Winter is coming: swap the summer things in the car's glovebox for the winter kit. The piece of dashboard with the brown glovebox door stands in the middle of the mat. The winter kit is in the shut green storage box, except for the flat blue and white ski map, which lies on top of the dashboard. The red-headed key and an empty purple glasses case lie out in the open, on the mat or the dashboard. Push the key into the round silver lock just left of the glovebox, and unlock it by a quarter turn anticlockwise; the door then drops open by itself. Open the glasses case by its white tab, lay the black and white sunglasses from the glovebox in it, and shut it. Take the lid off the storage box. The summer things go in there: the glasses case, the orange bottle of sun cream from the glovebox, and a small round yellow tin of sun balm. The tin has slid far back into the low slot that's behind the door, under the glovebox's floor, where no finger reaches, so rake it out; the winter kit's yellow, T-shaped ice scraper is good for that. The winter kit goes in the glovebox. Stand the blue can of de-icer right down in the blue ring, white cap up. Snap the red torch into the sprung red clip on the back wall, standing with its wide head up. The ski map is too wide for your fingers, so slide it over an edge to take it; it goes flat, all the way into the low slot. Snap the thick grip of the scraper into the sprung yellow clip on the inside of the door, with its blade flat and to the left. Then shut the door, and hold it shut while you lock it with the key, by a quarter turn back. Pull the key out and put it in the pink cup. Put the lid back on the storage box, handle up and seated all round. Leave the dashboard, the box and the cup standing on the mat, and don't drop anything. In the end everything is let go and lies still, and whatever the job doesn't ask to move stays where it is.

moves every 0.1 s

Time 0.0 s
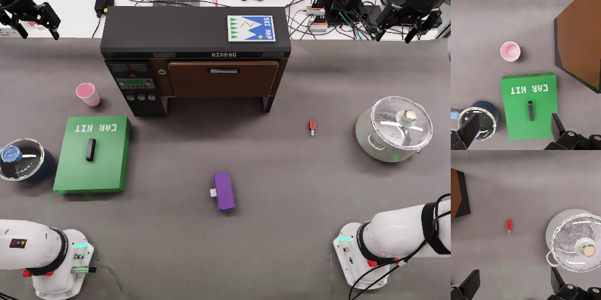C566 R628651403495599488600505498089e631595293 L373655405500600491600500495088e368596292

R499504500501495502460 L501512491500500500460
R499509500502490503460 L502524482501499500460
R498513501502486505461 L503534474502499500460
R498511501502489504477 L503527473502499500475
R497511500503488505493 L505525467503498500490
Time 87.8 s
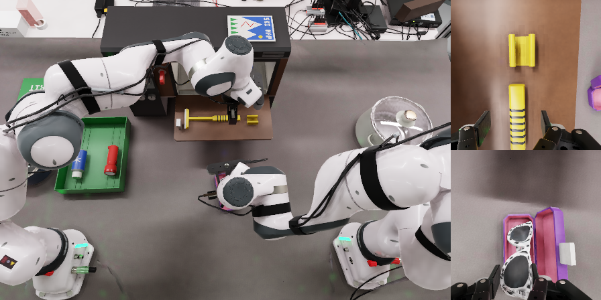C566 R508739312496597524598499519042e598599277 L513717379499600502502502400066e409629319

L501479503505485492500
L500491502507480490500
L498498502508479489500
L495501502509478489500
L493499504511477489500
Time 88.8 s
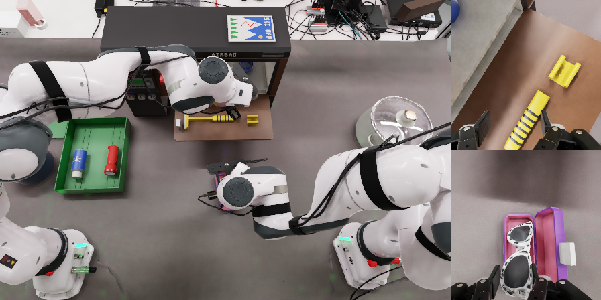C566 R508739312496597524598499519042e598599278 L511713383515594530557516420066e401613309

R500518503500496500490 L497492508513478489500
R500524504500495500490 L496491508512478489500
R499527504500495501490 L496490510512478489500
R498526504500496501490 L496488511512478488500
R497523504501497502490 L496488512512478488500
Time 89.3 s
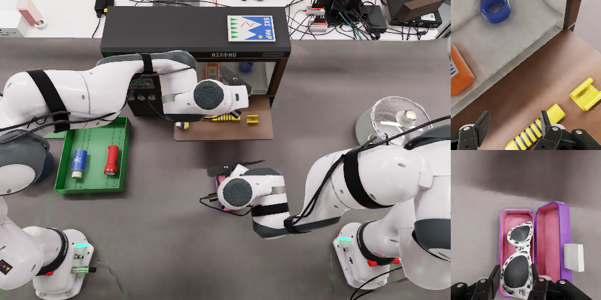C566 R509747311497598522597498522042e593602279 L508712387515586549581518444066e402610303

R496519504502498502490 L495487514512478488500
R496516504502499502490 L494486515512479488500
R497515503 L492485518512479489500
R497516502 L490485520512479489500
R498516501 L488484522512479490500
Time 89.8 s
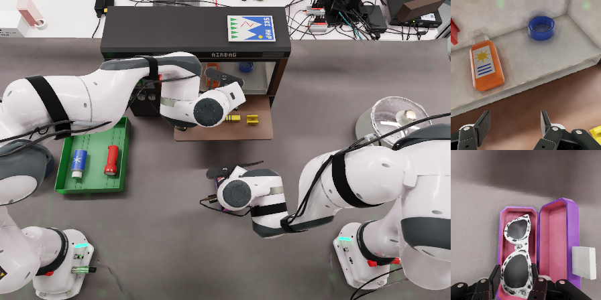C566 R508751312496598522597498524042e590604280 L503709393510576564596511473066e404608299

R498516500 L489484521511481491500
R498514500 L492485518509485493500
R499511499 L495486516508488494500
R499510499 L498487515507491496500
R500509498 L500488513506493497500
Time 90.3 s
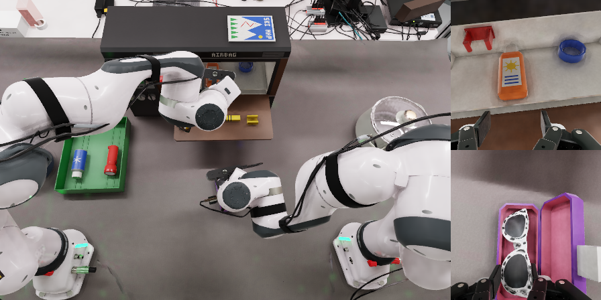C566 R508754311496598522597499524041e588605280 L497706399502570572600504493066e404608298

R500509498 L502489512506494497500
R501509498 L504489512506495497500
R501509497 L504489512506495497500
R501509497 L505489512506495498500
R501509497 L506490511505496498500
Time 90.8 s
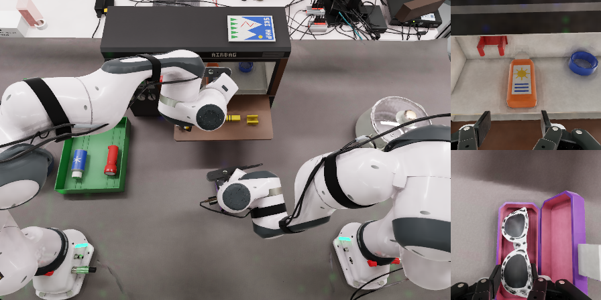C566 R508755311496597522597498524041e587605280 L495704401499567574600501501066e405608298

R501508497 L508491509504498499500
R501507497 L510492507503500500500
R501506498 L510493506503500500500
R501506498 L511494505503501500500
R502506498 L511494505503501500500
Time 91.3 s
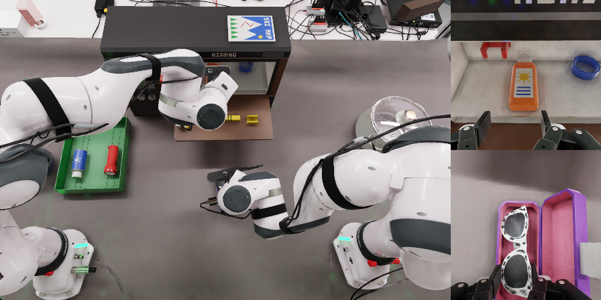C566 R508756310496597523597499524041e586606279 L494703402498566575600500503066e405608297

R502504498 L511494505503501500500
R502502499 L510496504
R502500499 L508499504
R502500499 L505502503
R502500499 L503505504
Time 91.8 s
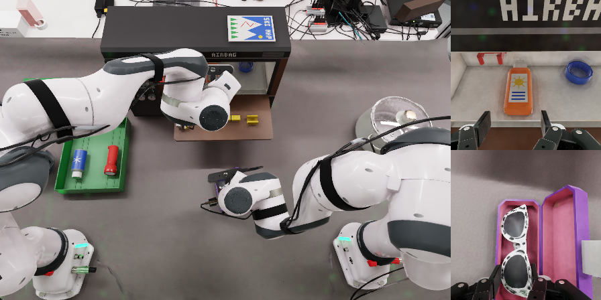C566 R508757310495597523597500523041e586606279 L496701403499564577600500502066e406608297

R502500499 L502505503
R502500499 L501504502
R502500499 L501502501
R502500499
R502500499
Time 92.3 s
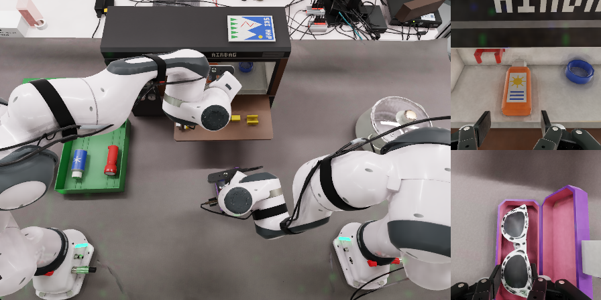C566 R508757310495597523597500523041e586606279 L497703403498564577600500502066e407609298

R502500499
R502500499
R502500499
R502500499
R502500499
R502500499
R502500499
R502500499
R502500499
R502500499
R502500499500500500514 L499499499500500500505
R502500499500500500511 L499499499500500500505
R502500499500500500511 L499499499500500500505
hold
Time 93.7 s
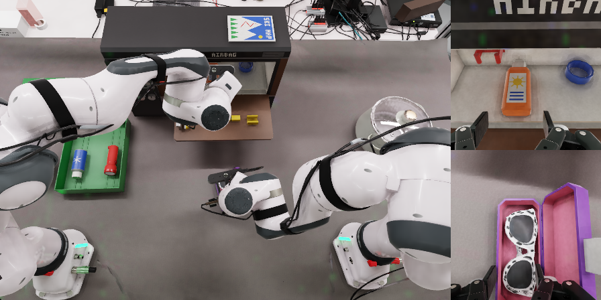C566 R508757310495597523597500524052e586606279 L497702404499564577600500502071e407609298

R501498501
R501498501
R501498501
R501498501
R501498501
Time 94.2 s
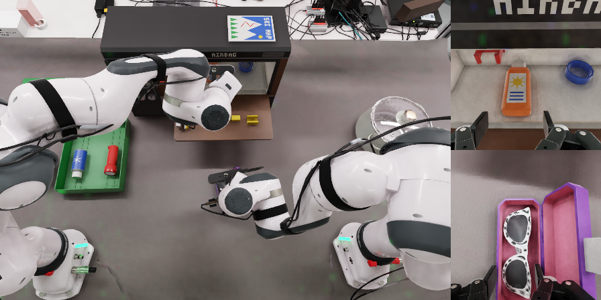C566 R508757310494597523597500523052e586606279 L497702404499564577600500502071e407609298

R501498501
R501498501
R501498501
R500485501
R500471501
R500457504499501499500
R500446507498501499500
R501451506496500499500
R506453511495501499500
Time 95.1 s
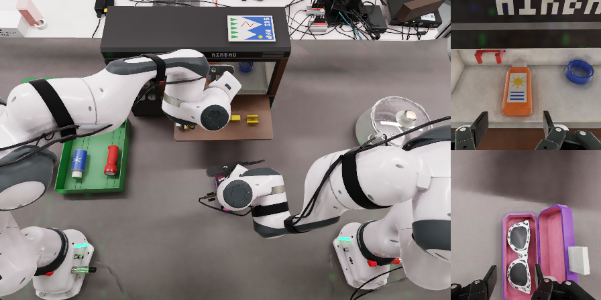C566 R508746312495597524598500522052e593602278 L497702403499564577600500502071e406609298

R511457515493502498500
R513462515492502498500
R524472512494501499500 L501504506
R534482507495500500500 L503507512
R536490501496499500500 L503509515
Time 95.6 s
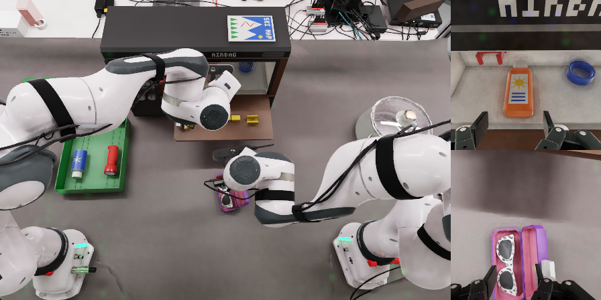C566 R515735320498598520598498518052e604597279 L496702404498564577600500502071e406609298

R541493499496499500500 L505513518
R542492501497498501500 L507517521
R536491502497498502500 L509518520
R538491505498498502500 L511518522
R538490506499498502500 L512518522
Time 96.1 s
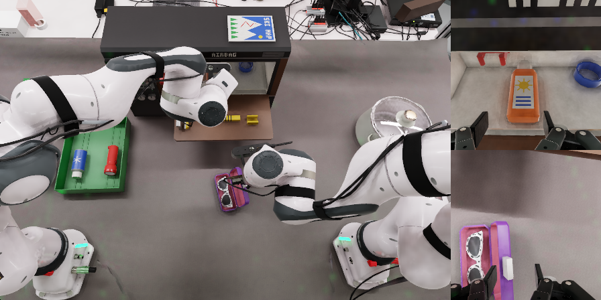C566 R530736322500598518599497517052e613594278 L494705408497565576600501503071e407610300

R535491506499497502500 L512516521
R526498505500497502500 L512516521
R516504503500497503500 L512515521
R509508503500497502500 L512514520
R503506503500497502500 L512512517
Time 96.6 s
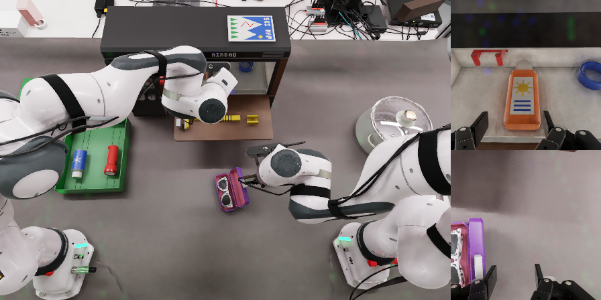C566 R539738322499599517598499517052e619593277 L494708411497565576600501503071e408613303

R499506504 L511512516
R496506505 L510511515
R496508506 L509511514
R495510506 L509512514
R495512507 L509512514
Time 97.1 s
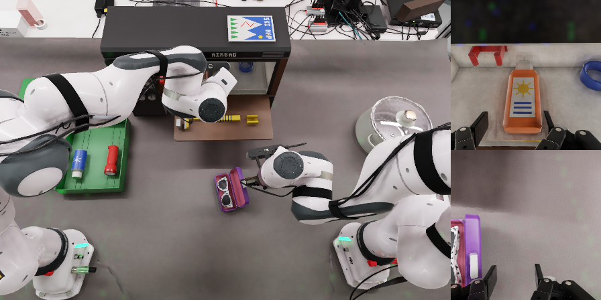C566 R540740321497599517598499519052e618593278 L494710413497565576600501503071e409614304

R495512507 L509512514
R495510507 L509511514
R495507506 L510510513
R494503506 L510508512
R494501506 L511507511
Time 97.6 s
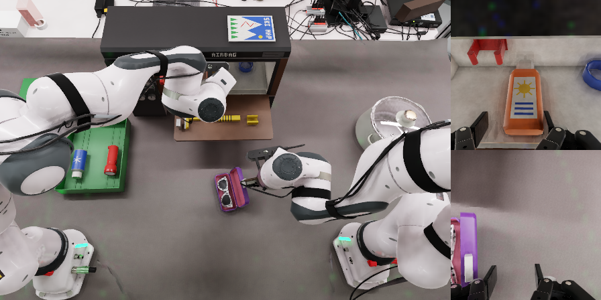C566 R540743321498599516598499520052e615594279 L493711414497565576600501503071e409614304

R494500507 L511507511
R494500507 L511507510
R494500506 L510507509
R495501505 L508505507
R495501503 L505502504
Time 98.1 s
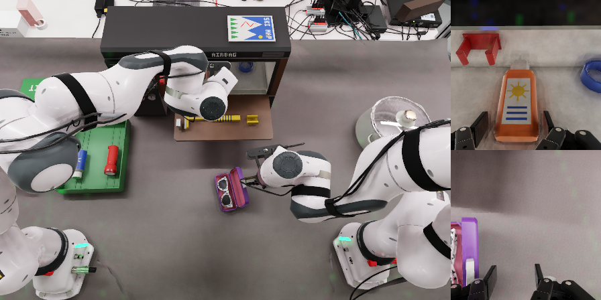C566 R540743323497599517598500519052e615594279 L495713416499565576600500502071e410617306

R496501501 L503499501
R498501500 L501496498
L499496498
L497497498
L496498498
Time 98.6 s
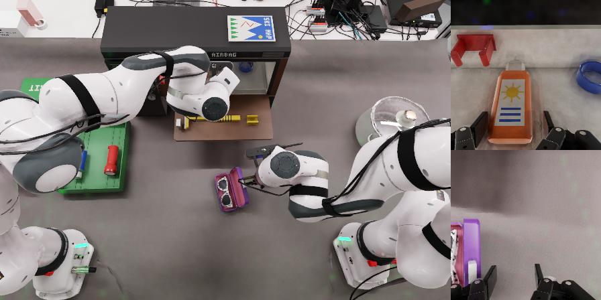C566 R539743323497599517598500519052e613594280 L497714417499564577600500502071e412618306

L496498498
L496498498
L496498497
L496498497
L497498497
L497499497
L496499497
L497500497
L497500498
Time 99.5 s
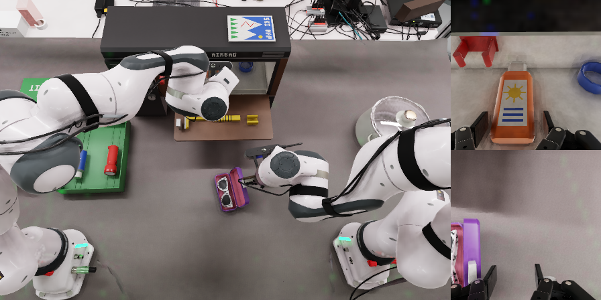C566 R539743323497599517598500519052e613594280 L496713417499564577600500502071e411617306

hold
hold
hold
hold
hold
R501499499500500500460 L500501501500501500461
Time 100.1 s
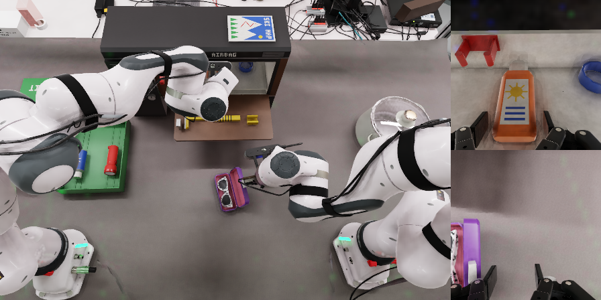C566 R539743323497599517598500519052e613594280 L496713416499564577600500502071e411617306

R501499499500500500460 L501501501500501500461
R501499499500500500460 L501501501500501500462
R501499499500500500466 L501500501500501500479
R501499499500500500482 L501500501500501500481
R501499499500500500491 L501500501500501500481
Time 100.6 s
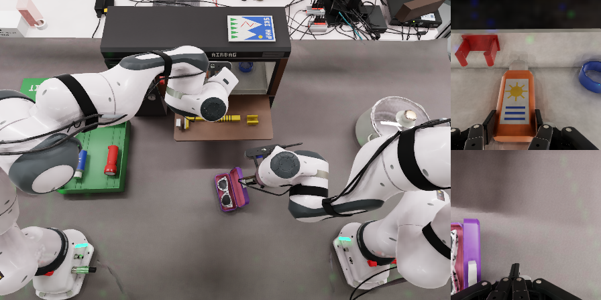C566 R539743323497599517598500519000e613594280 L496713416499564577600500502051e411617306

L501500501500501500481
hold
hold
hold
hold
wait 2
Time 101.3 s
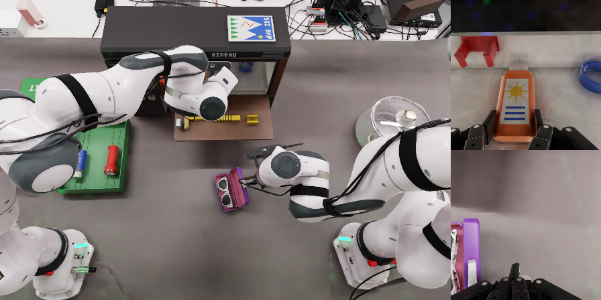C566 R539743323497599517598500519000e614594280 L496713416499564577600500501051e411617306

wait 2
L501491496
L501482492
L498479478
L494478464
L489482458
R492500499 L485485452
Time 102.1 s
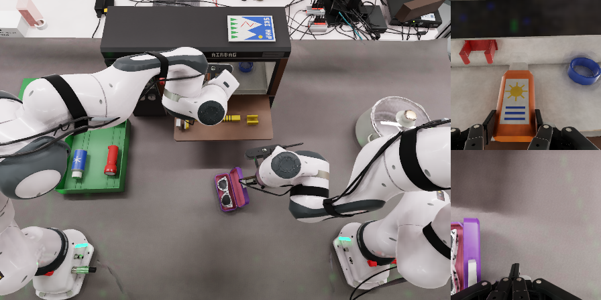C566 R539743323497599517598500520000e614594279 L497709409502565576600500498051e408612302

R484500498 L483487449500496500490
R478501497500499500500 L483488450501496500490
R474501497 L482486450501497500490
R473503497 L480485450501497501490
R472506497 L479484452501498501490
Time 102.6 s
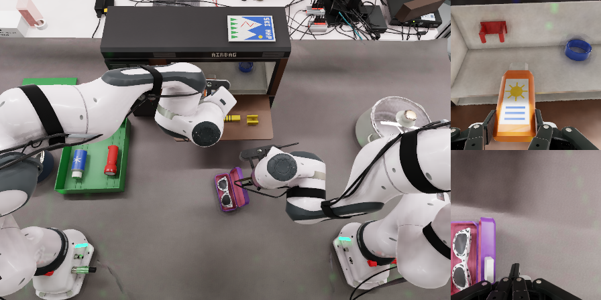C566 R534741322495598518597501522000e613594279 L494707393501566575600501497051e403605294

R473507496 L474478456499501503490
R475508496498502498500 L469474460496504504490
R476508496498502498500 L464470463494506506490
R480508497498502498500 L470475472495504505490
R480507497498502499500 L467476474494506505490
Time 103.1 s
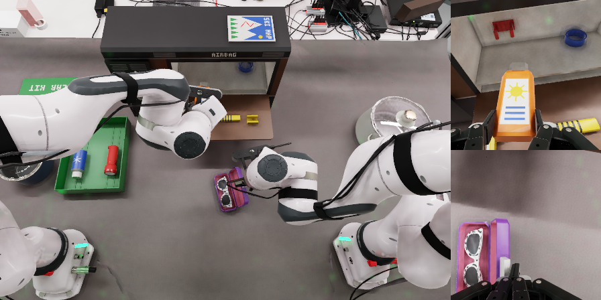C566 R528739321496598518597500523000e611595279 L486699378503568573599508489051e392597283

R479506496498502499500 L464480473492508505490
R478506495498502499500 L460481471490510506490
R480507495498502499500 L468484478492507503490
R478508495498502499500 L464483479493507503490
R477509495498503499500 L461485478492509503490
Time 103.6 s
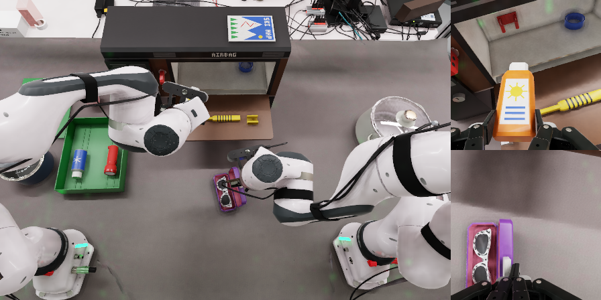C566 R524737321495598519597500524000e609595279 L475694371506575566596514475051e379593274

R474510494498503499500 L457486476491511503490
R471511493498503499500 L451487478490512503490
R469512492498503499500 L448488479491512502490
R468513492497503498500 L447489480491513501490
R475513493497503498500 L463491483493509500490
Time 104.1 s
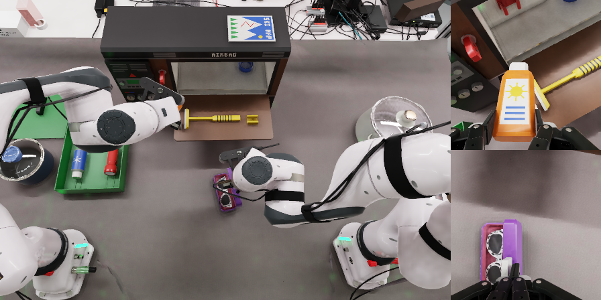C566 R518737319495598519597500524000e606596279 L458692365511582556589517457051e365591264

R475515494498503499500 L464494484493509499490
R474516494498503499500 L465498484492511499490
R472517493498503499500 L461500484491513499490
R476516494498503499500 L470499487493509498490
R476518494498503499500 L469500488493510498490
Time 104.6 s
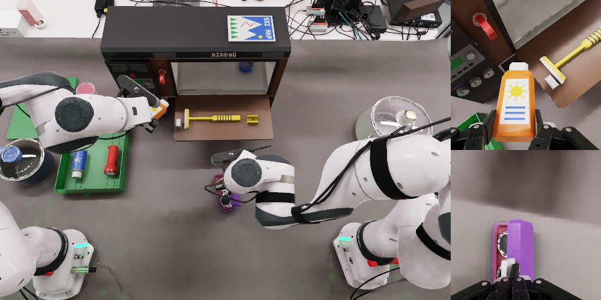C566 R512738318495598519597500524000e601598280 L443693363515587548581517444051e352593259

R475520494498504499500 L468501488493511498490
R474522493498504499500 L464504489492514498490
R477520493498503499500 L473502490493510497490
R477522493498503499500 L472503491493510496490
R478523494498503499500 L471505492493512496490
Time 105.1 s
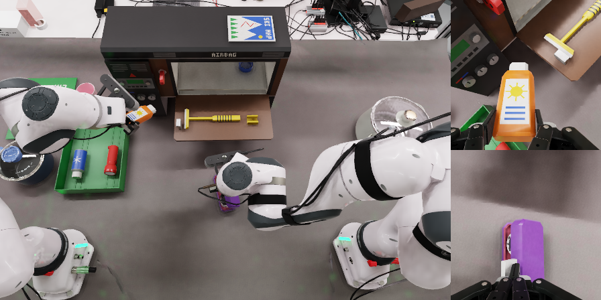C566 R507741317495598519597500524000e596600280 L429697362520590540571515431051e341596257

R477524494498503499500 L466509494492514497490
R479522494498503499500 L474506494493510497490
R480522494498503499500 L475507494493511497490
R481522494498503499500 L475509495493512497490
R481522494498503499500 L470512498492514497490
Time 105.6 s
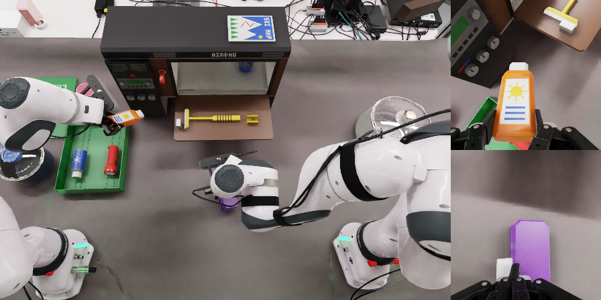C566 R503744316496598519597499524000e592603281 L415703364524592531557512419051e332600257

R483520495498503500500 L478509497493511496490
R486509495498504500500 L478510499493511496490
R488499496498504500500 L478512501493513496490
R490490495498503500500 L474515504493515496490e471517514
R492491495498503499500 L481510504494511496490e475515513
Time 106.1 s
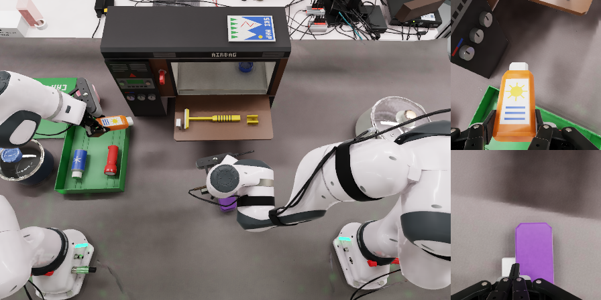C566 R500744316496598519597500523000e590603281 L404710365528593523544509411051e326603259

R497485501498499500500 L481510508494511496490
R501480507497496500500 L480511510495512497490
R504476513497493501500 L475516514495515498490
R505481511497494500500 L480511512495511498490
R508483515497491501500 L479514515496511498490
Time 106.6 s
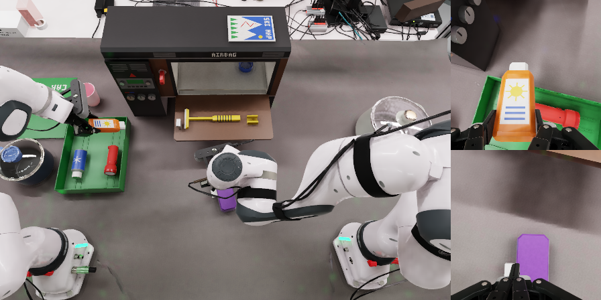C566 R500734321494598519596501529000e596601281 L392718368532594513527504404051e320607266

R510485516497488501500 L479516517496513498490
R511484521497485502500 L475521519496515499490
R509489516497489502500 L480516517496511499490
R508487517498487503500 L482520517496510499490
R507485518498485504500 L483524517497510499490
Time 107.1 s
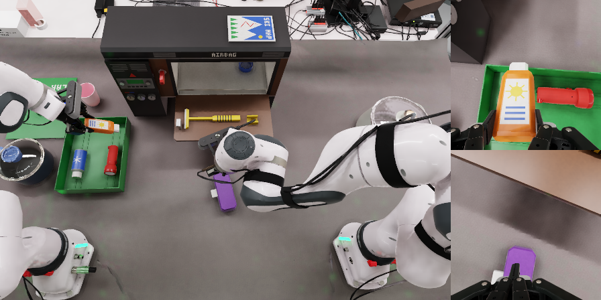C566 R504728329491598517590501543000e602598282 L384726372534594506512502401051e316610273

R506485519498484504500 L483527517497510500490
R507481525499482505500 L487534514497507500490
R507479528500479505500 L493538511498504500490
R504485521500483505500 L498529510
R505485522500482505500 L501528509
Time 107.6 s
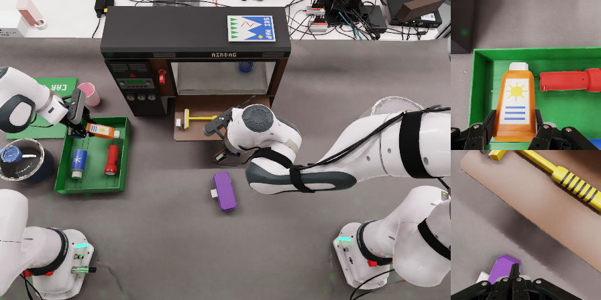C566 R507718341483597514575504566000e609596282 L380740374534594501502500400051e315614284

R504484524500479505500 L500529509
R505483530501476505500 L498527510
R506482535502475506500 L497525510
R505484538503475506500 L497521510
R503486540503474506500 L497519511
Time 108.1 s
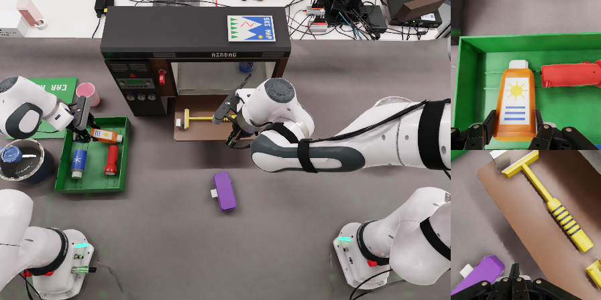C566 R511712351474596510553505585000e613595282 L379750374533594501501501400051e315616291

R502489541503474506500 L497519510
R502492542503474506500 L498521509499498498490
R502496542502476505500 L499521508499498498490
R500501540502478504500 L500520508498498498490
R497505536501482504500 L500518508498497498490
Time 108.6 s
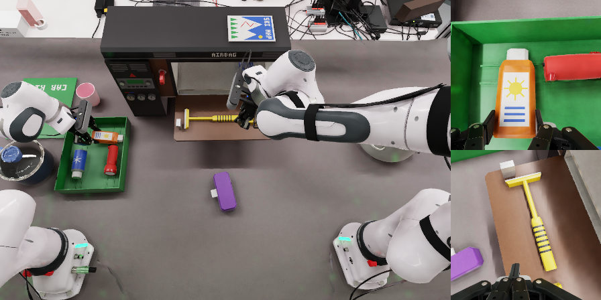C566 R517706365465594506522502598000e615595285 L378756375533594501500501400051e314619295

R493509532500486503500 L501513508499497499490
R491512527500489503500 L501508508499497499490
R490512524499491503500 L500505508499497499490
R490512521499492503500 L499504508498497499490
R491511519499494502500 L498504508499497500490
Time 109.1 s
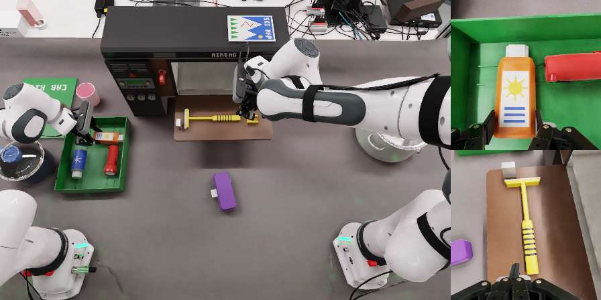C566 R518706373462593502505499600000e613596289 L378758375534594501500501400051e313620297

R492511518499495502500 L498504508499497500490
R492510517498495502500 L498504507499497500490
R492510517498495503500 L498503506
R491510516498496502500 L498502504
R491511514498498502500 L498501502
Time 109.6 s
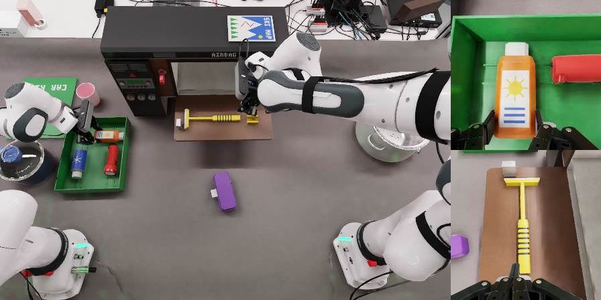C566 R519706377461592501499499600000e612597291 L378759377535594501503500400051e313622298

R489511511 L498500500
R489511508 L498500499
R489510508 L498500499
R490510507 L498500499
R491510507 L498500499
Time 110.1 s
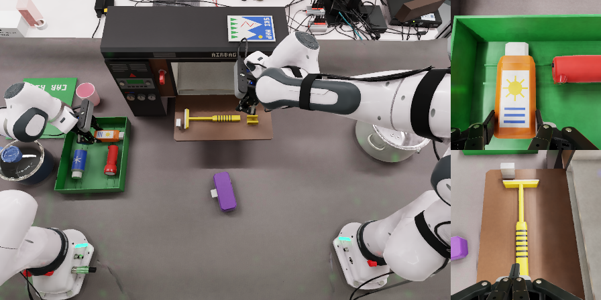C566 R518707378460592500498500600000e610598292 L378759377535594501503500400051e312622298

R494508506 L498500499
R496505504 L498500499
L498500499
R500498499 L498500499
R501497497 L498500499
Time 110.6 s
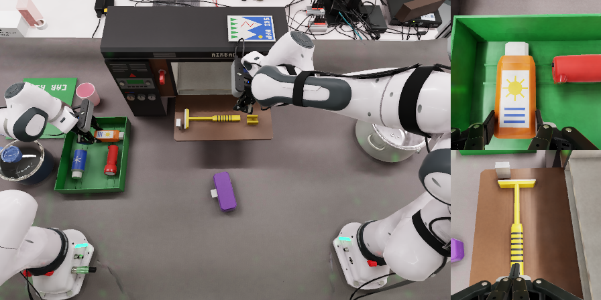C566 R516709380460592499498501600000e608599295 L378759377535594501503500400051e313622298

R502497497 L498500499
R502497497 L498500499
R502497497
R502497497
R502497497
R502498497
R502499497
R502500497
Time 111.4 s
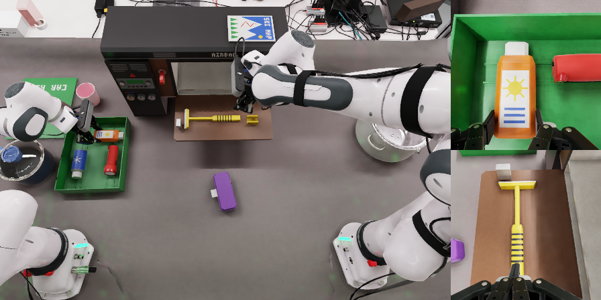C566 R516708380460592499498501600000e608599294 L378759377534594501503500400051e313622298

R502501497
R502501498
R502501499
hold
hold
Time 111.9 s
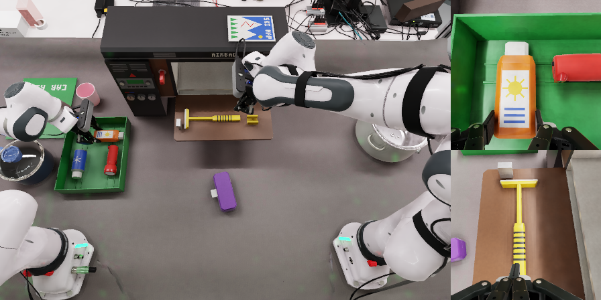C566 R517708379460592498498501600000e609599294 L378759377534594501503500400051e313622298

hold
hold
hold
R499500501501500500540 L500500499500500500514
R499500501501500500540 L500500499500500500509
R499500501501500500540 L500500499500500500509
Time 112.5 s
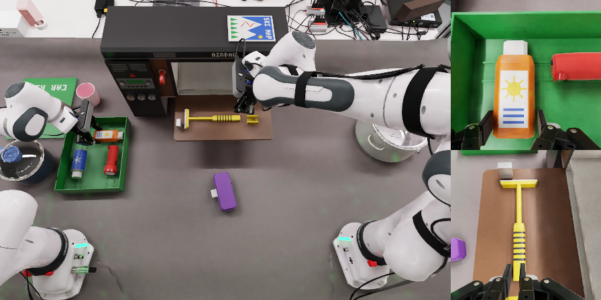C566 R517708379460592499498501600021e609599294 L377760376534594500503499400059e312622298

R500500501500500500528
R500500501500500500515 L503497502
L504497502
L504497502
L504497502
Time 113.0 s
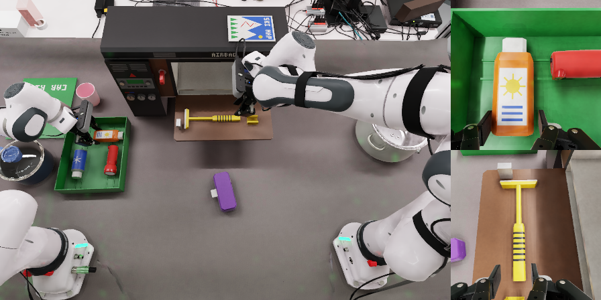C566 R516708379460592499498500600042e609599294 L377760376534594500503499400060e312622298

L504497502
L503498501
L502499501
hold
hold
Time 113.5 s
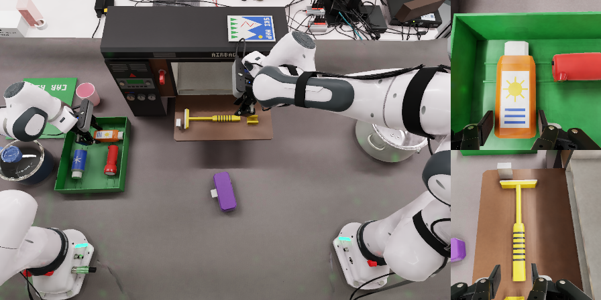C566 R517708379460592499498500600042e609599294 L378759377534594501503500400060e312622297

L500485499
L500470499
L499467498
L497466493499504501500
L497468489499509502500
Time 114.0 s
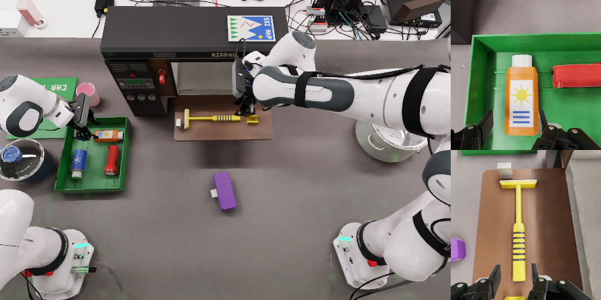C566 R517708379460592499498500600042e609599294 L379749378535594503501502400060e312619292

L501476486500516503500
L504484486500521504500
L506491485501524504500
L507495486501526504500
L507496487502527504500
